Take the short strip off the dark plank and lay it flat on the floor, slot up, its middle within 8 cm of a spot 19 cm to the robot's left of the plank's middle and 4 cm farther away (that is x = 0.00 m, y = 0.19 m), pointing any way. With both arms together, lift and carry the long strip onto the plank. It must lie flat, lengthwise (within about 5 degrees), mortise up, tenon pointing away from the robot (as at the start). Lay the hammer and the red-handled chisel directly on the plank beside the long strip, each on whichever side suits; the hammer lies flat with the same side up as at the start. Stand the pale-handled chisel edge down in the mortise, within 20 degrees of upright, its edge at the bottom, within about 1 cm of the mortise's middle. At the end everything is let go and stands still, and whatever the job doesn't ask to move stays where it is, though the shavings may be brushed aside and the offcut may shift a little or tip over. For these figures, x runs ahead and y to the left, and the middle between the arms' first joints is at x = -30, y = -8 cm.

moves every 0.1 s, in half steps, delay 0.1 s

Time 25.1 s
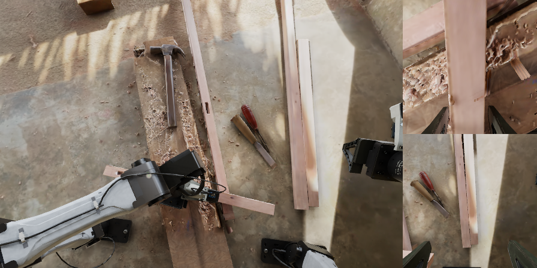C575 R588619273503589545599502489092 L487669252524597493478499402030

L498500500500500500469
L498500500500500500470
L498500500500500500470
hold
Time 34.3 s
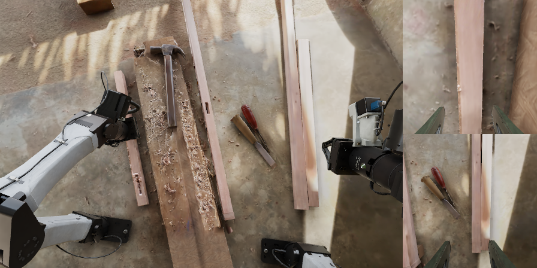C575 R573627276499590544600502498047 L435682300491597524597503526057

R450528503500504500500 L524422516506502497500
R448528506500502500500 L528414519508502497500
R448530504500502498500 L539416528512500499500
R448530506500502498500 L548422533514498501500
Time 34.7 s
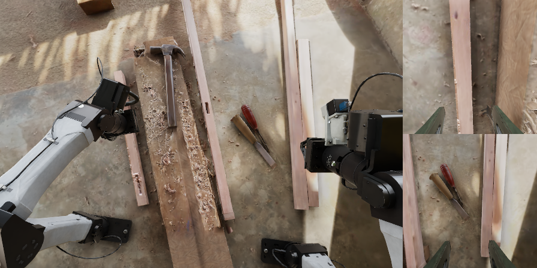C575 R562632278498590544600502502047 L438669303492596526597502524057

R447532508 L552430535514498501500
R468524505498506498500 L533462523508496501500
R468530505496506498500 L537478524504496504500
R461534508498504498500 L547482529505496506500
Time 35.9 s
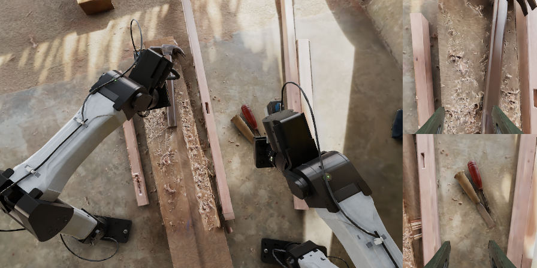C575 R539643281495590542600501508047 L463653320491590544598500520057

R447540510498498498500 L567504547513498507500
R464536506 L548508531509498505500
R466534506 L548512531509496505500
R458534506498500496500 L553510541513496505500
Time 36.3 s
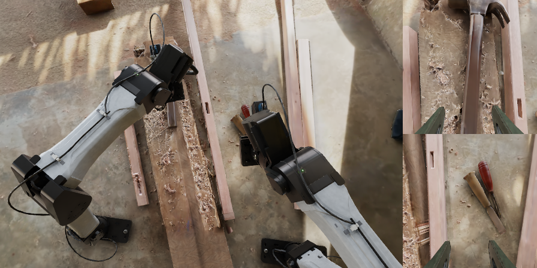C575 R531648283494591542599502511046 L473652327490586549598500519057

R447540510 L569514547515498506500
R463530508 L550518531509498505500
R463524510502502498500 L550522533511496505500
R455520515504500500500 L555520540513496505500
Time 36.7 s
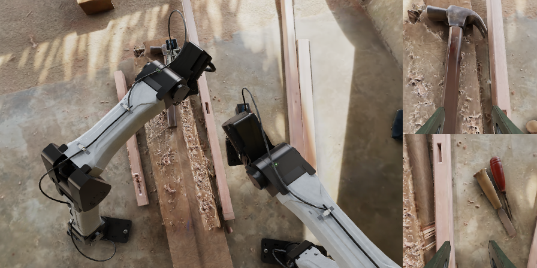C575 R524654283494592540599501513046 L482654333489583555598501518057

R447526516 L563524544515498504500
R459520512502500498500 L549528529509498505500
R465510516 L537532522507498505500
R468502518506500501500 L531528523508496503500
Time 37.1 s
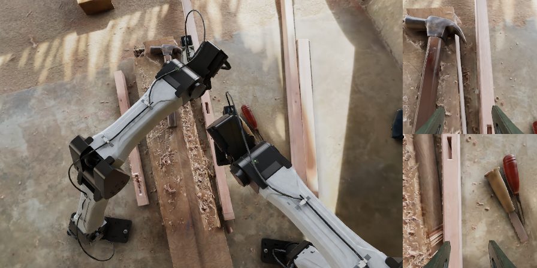C575 R518659284494592538599499516046 L490656339489580560598501518057

R466504518 L528530519506496503500
R471506513 L528532515504498504500
R475504513 L523530512504498504500
R477500512 L521526510
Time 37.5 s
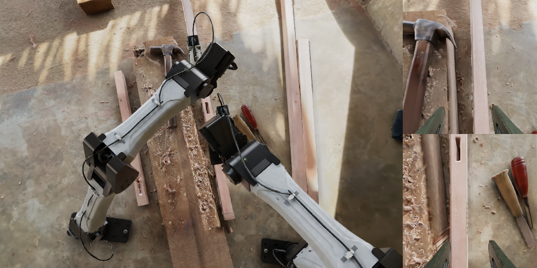C575 R514661285494592538599500517046 L494659342488578562598501518057

R479498514504502502500 L519524510
R479498514 L519524510504498502500
R479498514 L517526506
R479498512 L517526504
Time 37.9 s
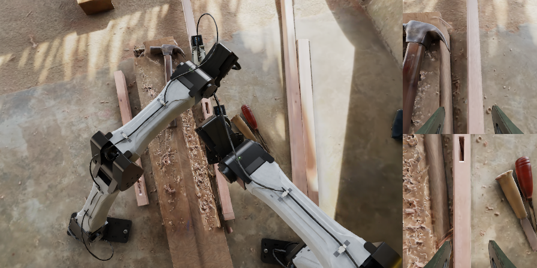C575 R512663285494592538598500517046 L496660344488576564598500518057

R483496510 L514526502
R487494509 L510522501
R489492509 L506518499
R489492509 L506516497
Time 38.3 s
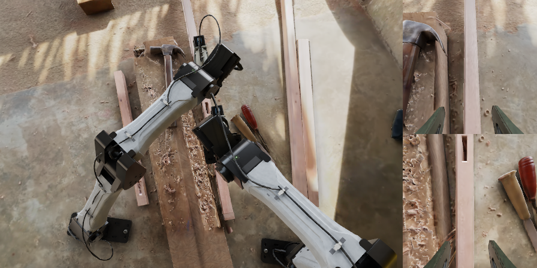C575 R511663285494592538598500517046 L498661345488575565598500518057

R489492509 L504518498
R493494509 L504520496
R497496506 L502514496
L500506498
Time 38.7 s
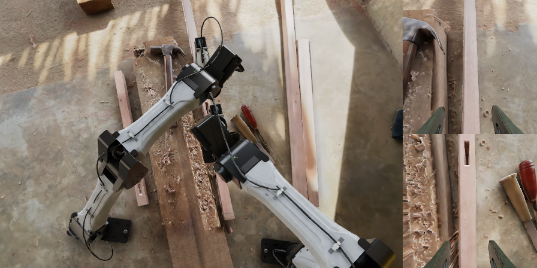C575 R509662287493592539599500517046 L498664344487576564598501518057

hold
hold
hold
R500508498 L499506508
R500516496 L498516514
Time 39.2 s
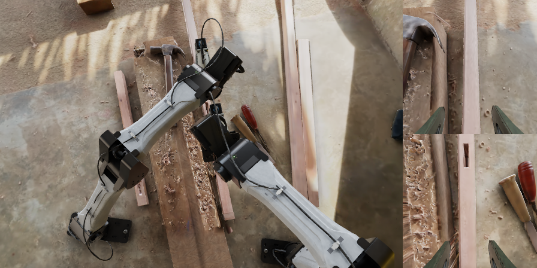C575 R509662287493591540599500516046 L498664344487576564598501519057

R501530494 L497534525
R505548489496498496500 L496550535
R510560483493498495500 L493554531
R512562483493498493500 L489552527
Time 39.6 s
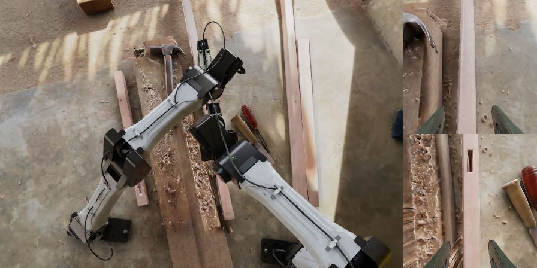C575 R507664288491590543599502517046 L500668347487575565598500519057

R512560483493498493500 L488546517
R512558485493498495500 L489552509496504504500
R514546484493498495500 L486546503495504507500
R514544484493498493500 L486542503495504507500
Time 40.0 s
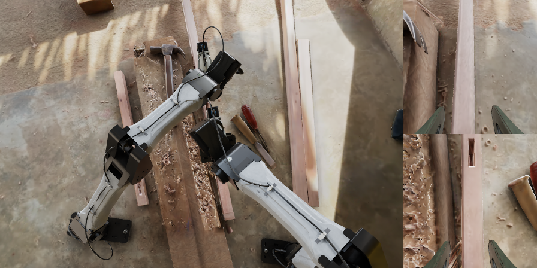C575 R507671288491590542599502517046 L500675349487574566598500519057

R513542487493498495500 L488536505496502504500
R513544487493498495500 L488540503494502505500
R514538484493498493500 L486536503494502505500
R514536484493498495500 L486538503494502505500
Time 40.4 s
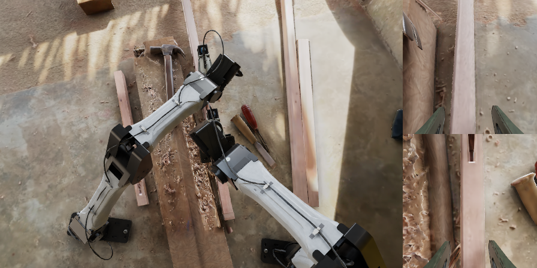C575 R507673288491590542599502517046 L500677350488574566598499519057

R515534486493498495500 L486538503496502504500
R514538484493498495500 L486540503496502504500
R514540484493498495500 L486540501494502505500
R514536484493498495500 L486532503494502505500
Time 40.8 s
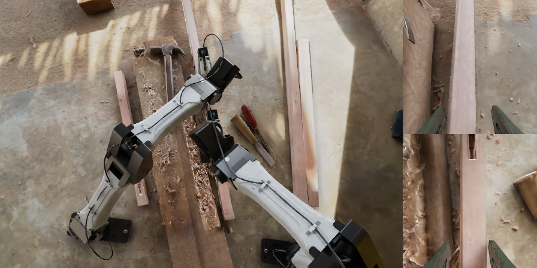C575 R507676289491590543599502517046 L500680350488574566598499519057

R514532484493498493500 L486528503494502505500
R514526484493498495500 L486526503496502504500
R514524484493498495500 L486522503
R514522484493498495500 L486520503
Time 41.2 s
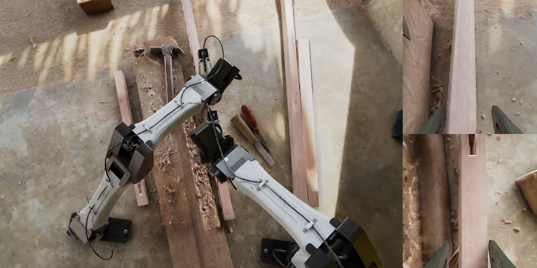C575 R507677288491590542599501517046 L500682350488574566598500519057

R514522484493498495500 L486516503496502504500
R511516489496498496500 L486514503
R507510493 L488512503
R504504496 L492510501
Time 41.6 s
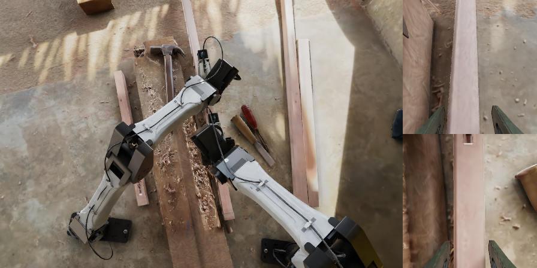C575 R508679287493591540599500517046 L499683350486575565598501519057

L498504500
hold
hold
hold
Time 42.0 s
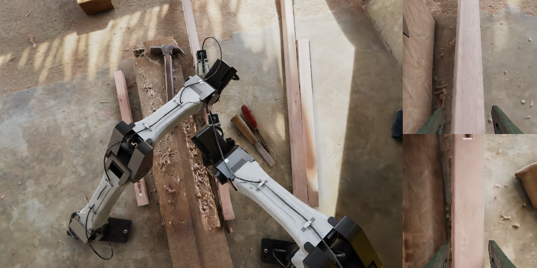C575 R509680286494591540598499517046 L498684350486575565598502518057

R500498500500500500460 L502498500500500498460
R498498500500500500460 L502498500500500498460
R500498500500502500470 L502498500500500498464
R500498502500502500469 L502498500500500498468
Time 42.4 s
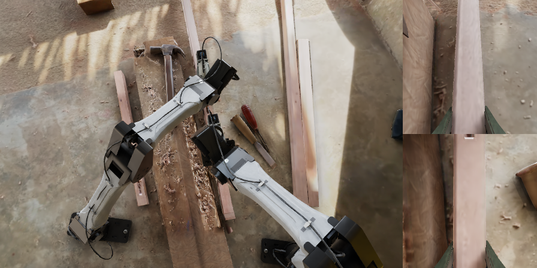C575 R509680286493591540598500518032 L498684350486575565598502518033

R500498502500502500469 L502498500500500498468
L502498500500500498468
R500494500 L502494500
R500490500 L502488498
R502480500504500502490 L504472498502500500490
R502468500506500501490 L506456497504500500490
R506452495508500501490 L507434493508500499490
R507438491510502503490 L511412493512500499490
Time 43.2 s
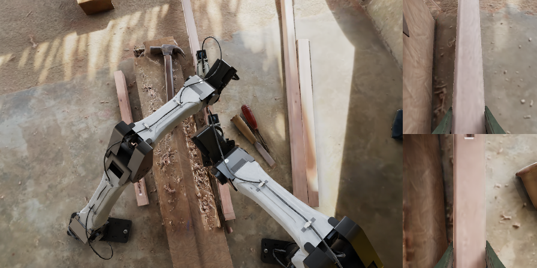C575 R509679286493592539598500518032 L498684350486576564598502519033

R506416481515502504490 L510388481514500501490
R507400469517502504490 L509364471516500500490
R507386457521502504490 L508342461520500500490
R505406475520500502490 L502356478522500500490
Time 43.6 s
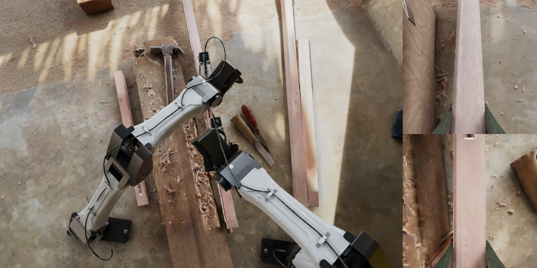C575 R510672279493593536599501517032 L501679342486578561598504517033

R503402475524500501490 L499346476526498499490
R503396472526498501490 L493332471528496501490
R500404482526496501490 L488336481530494501490
R500420500526496499490 L484348502534494498490
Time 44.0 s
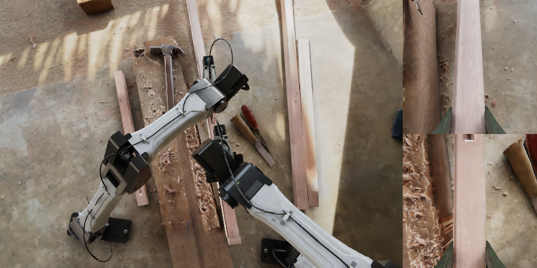C575 R511665272492593536599502515032 L503674335487580559599505515033

R500416498528494497490 L486336498536494498490
R498420500526494499490 L482342500536492500490
R497424506526494499490 L481344508536492500490
R498436518526494499490 L480352520538492500490
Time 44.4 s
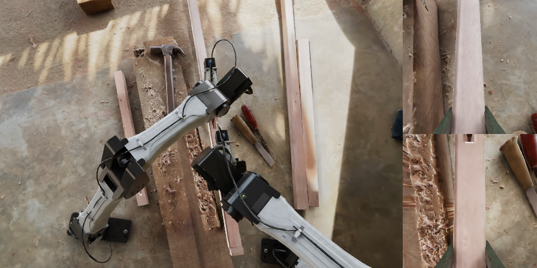C575 R512661268493593537599502514032 L504671331488581558599505515033

R496442523526494499490 L478358524538492500490
R496442523526494499490 L478358524538492500490
R496442523526494499490 L478358524538492500490
R500422500526494499490 L482338502538492500490
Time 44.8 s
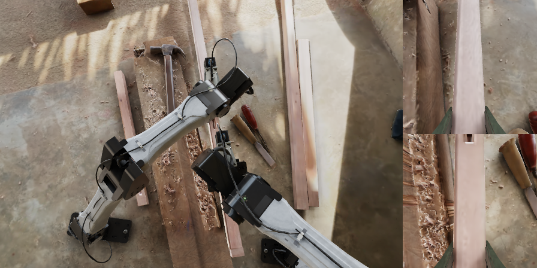C575 R512659268493592539599502515032 L504667331488580559599504515033

R500434498520496498490 L482358502534492500490
R503430475514496499490 L490368479528494501490
R504462481508498499490 L494414485520496502490
R501484486 L497450488514496502490
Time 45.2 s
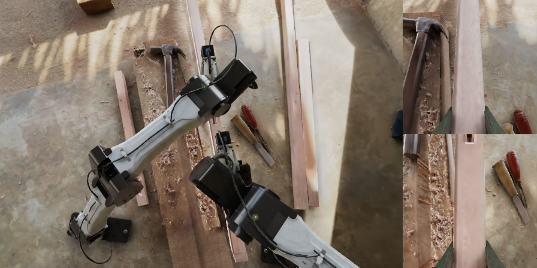C575 R512648266492588548599500517032 L503651330487573567599502517033

L496468498512496503490
R498504498 L494474501510496503490
R498504498 L494474501510496503490
R498504498 L494474503510496503490
R498504498 L494476503510496503490
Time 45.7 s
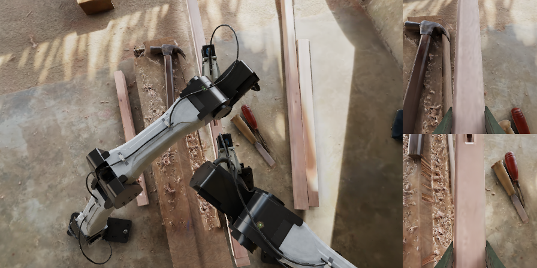C575 R512646265492587548599500517032 L503648329487572568599502517033

R498504498 L494478503510496503490
R498506500 L494480503508496501490
R498506500 L494482503508496501490
R498508500 L494484503508496501490
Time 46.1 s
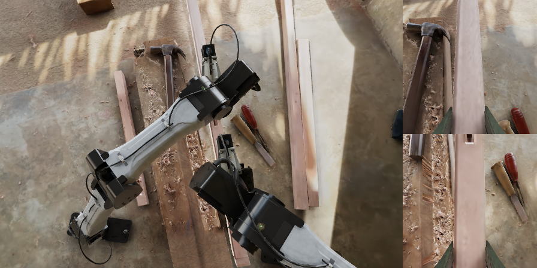C575 R512646265492587549599500517032 L503648329487572568599502517033

R500508498 L496486502506496501490
R500508498 L496488502506498501490
R502510498 L498492502
R500510498 L498494500
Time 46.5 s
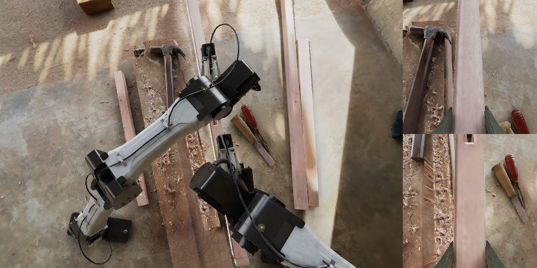C575 R512645265491586550599500517032 L502646329486570570598502517033

R500512498 L496496500
R500512496 L496498498
R500510496 L496498498
R500510496
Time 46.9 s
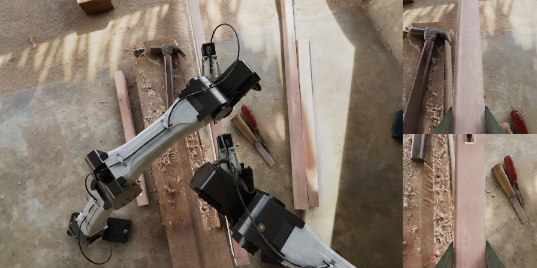C575 R512645266491586550599500517032 L503646329486570570598502518033

R500510496
R500510496
R500510498
R500510498
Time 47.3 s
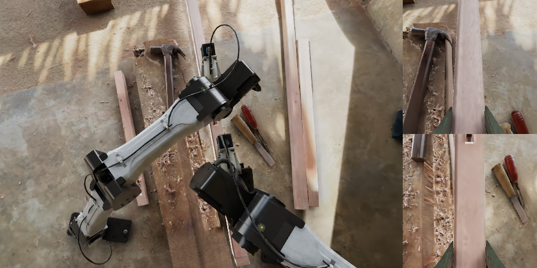C575 R512645265491586550599500517032 L502646329486570570598502518033

R500510498
R491510495 L490500497
R485508494 L481500496
R464506486 L459498488500498500490
R446504484496498498490 L440496484498496500490
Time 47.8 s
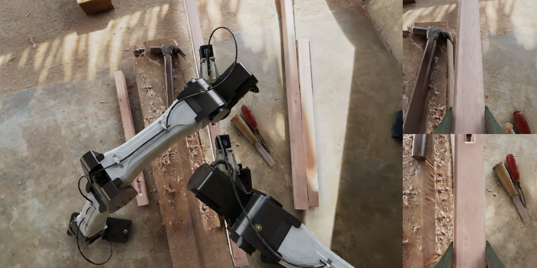C575 R510646264491587549598500517032 L500647328486569571598502518033

R431502479 L423496480
R427504480498498498490 L419496478498496500490
R440508480 L434500481
R440508480498500498490 L436502481498498498490
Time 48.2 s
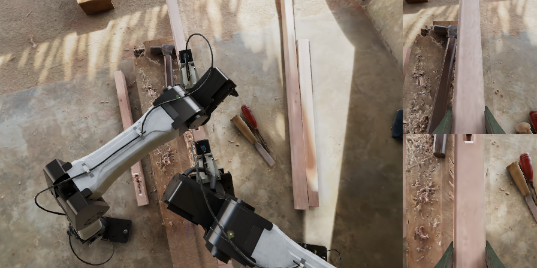C575 R499645261490587548598500520032 L487646325483569570598502522033

R438510481498500498490 L436506481
R440510482 L440508482
R438510483498500498490 L438508483494500499490
R436510481 L438510481494502499490
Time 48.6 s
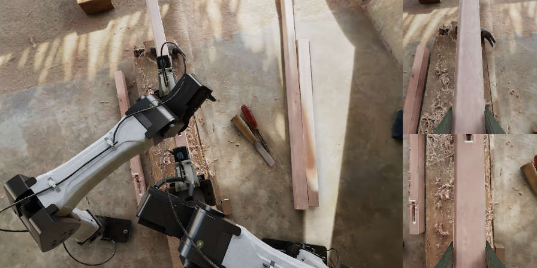C575 R487644257489587548597500523032 L473645320481568571597502525033

R442512484498502498490 L444512484494502497490
R440518484498500498490 L442520484494502499490
R438522485 L442526484494502497490
R448536487 L454542487492502497490
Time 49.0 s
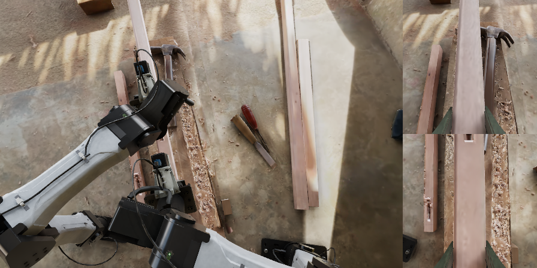C575 R476645253488587548597500525032 L461645316479567571596502527033

R461548492 L469554491490504497490
R482560500496504498490 L492566499490506497490
R492566503496504498490 L502576502488506497490
R502568504496504496490 L510576503487506495490
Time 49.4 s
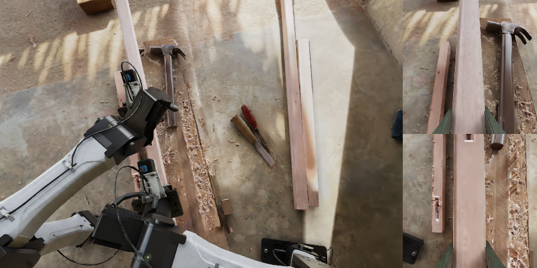C575 R471651252487587548597500526032 L455651315478567571596502528033

R504562504496504496490 L514570502487506495490
R506556503496504496490 L516564502487506495490
R508550503496504496490 L519560504487506495490
R510546503496504496490 L519556506487506495490
